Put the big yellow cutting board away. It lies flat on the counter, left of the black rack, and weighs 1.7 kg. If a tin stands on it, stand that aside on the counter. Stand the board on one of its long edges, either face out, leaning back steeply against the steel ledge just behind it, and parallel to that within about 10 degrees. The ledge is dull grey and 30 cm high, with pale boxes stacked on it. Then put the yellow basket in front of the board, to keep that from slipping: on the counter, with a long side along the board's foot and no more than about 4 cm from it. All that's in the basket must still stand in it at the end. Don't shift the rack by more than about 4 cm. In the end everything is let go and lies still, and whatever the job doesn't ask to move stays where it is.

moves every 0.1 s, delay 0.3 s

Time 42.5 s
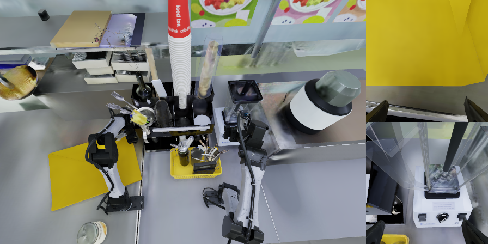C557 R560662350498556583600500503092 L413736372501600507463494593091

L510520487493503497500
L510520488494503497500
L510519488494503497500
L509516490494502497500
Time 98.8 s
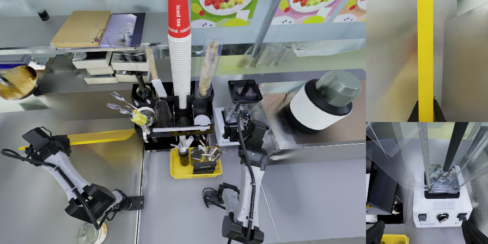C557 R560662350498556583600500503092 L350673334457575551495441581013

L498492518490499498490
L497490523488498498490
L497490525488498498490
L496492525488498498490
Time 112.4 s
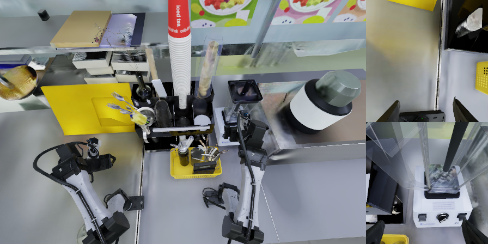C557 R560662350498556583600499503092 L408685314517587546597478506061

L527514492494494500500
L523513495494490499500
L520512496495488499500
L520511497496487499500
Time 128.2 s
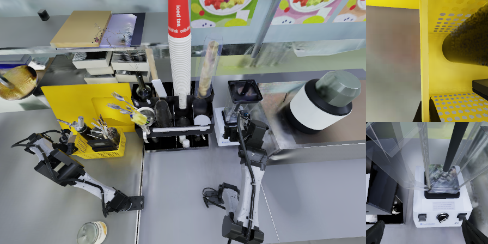C557 R560662350498556583600499503092 L333721345511593535599487504004

L517498518502501494497
L517498519502501493497
L517498517502502494497
L518498514502502494497
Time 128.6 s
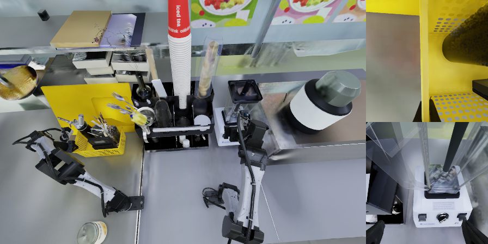C557 R560662350498556583600499503092 L333721348510593535599487504004

L519498512502502494497
L519498511502502494497
L518498511502502494497
L519498511502502493497
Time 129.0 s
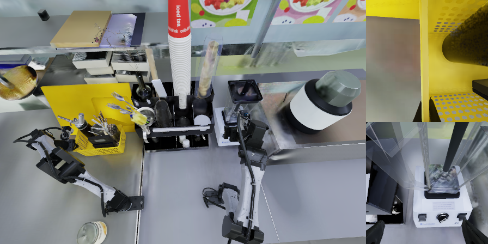C557 R560662350498556583600499503092 L332721350510593535599487505004

L518498511502502494497
L516498509502502494497
L513499507503502494497
L509499504503501495497
L505499503503501497497
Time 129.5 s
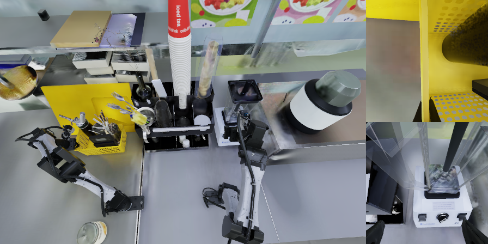C557 R560662350498556583600499503092 L334721351511593534599487505004

L503499502502501498497
L503499502502501498497
L503499502502501498497
L503499502502501498497
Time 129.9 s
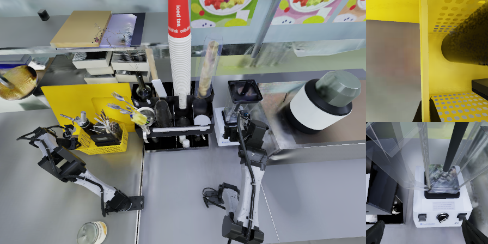C557 R560662350498556583600499503092 L336721352514593534599484504005

L503499502502501498497
L503499502502501498497
L502499502
L502498502
L501498502
L501499502
L499499502503500499515
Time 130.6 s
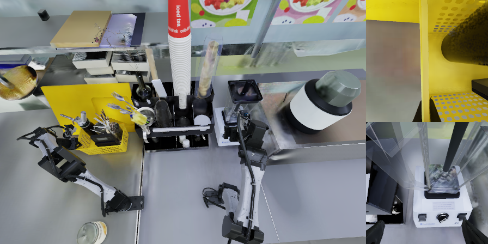C557 R560662350498556583600499503092 L337721352515593534599483503005

L498499502504500499515
L489499501504500502529
L478503495500500508520
L473503491499499509527
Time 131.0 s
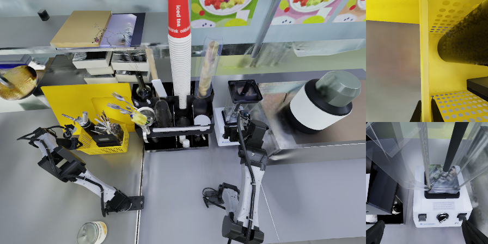C557 R560662350498556583600499503092 L340719354522589539597475503018

L470505485497499509518
L468498482498497507513
L467493481499497507505
L466486477502497508500
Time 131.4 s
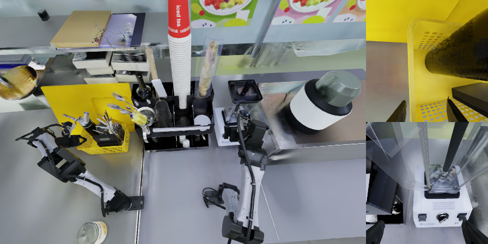C557 R560662350498556583600499503092 L342714358528583549595468500051

L465481473503496509500
L464481457502497511500
L463480444500498514500
L466489445497500516500
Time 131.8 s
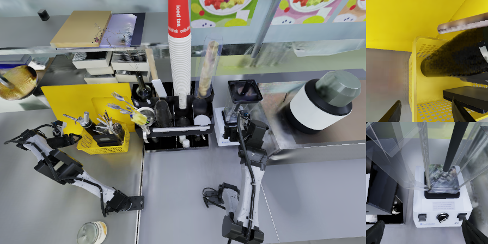C557 R560662350498556583600499503092 L338703356532572561591459501060

L471497453494502519500
L478504463491504519500
L481507467489504518500
L481508468488503519500
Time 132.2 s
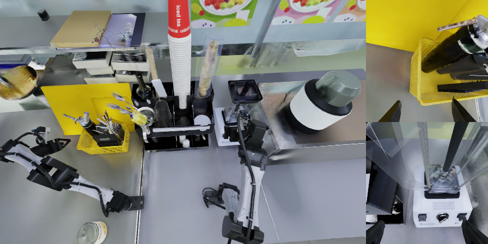C557 R560662350498556583600499503092 L332694345531564570589454503060

L481510468487503518500
L482511468487503517500
L483510468487503517500
L482510469487503517500
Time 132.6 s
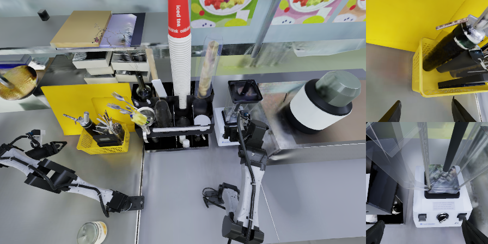C557 R560662350498556583600499503092 L331692342531563572589455501060

L483511469486503517500
L483512472486503517500
L484514474486503516500
L485514476485503516500
